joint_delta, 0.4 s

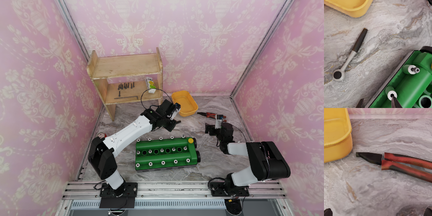R joints 3 87 22 39 1 2, 380 -289 89, 90 3 -44, 2 -100 -2, 95. L joints -44 94 86 -47 -1 -1, 310 11 216, 42 -38 -82, -67 -74 0, 29. Camera -122 66 885, 63 0 -77, 0 -100 0

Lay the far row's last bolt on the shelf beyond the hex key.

L409668590482507510501
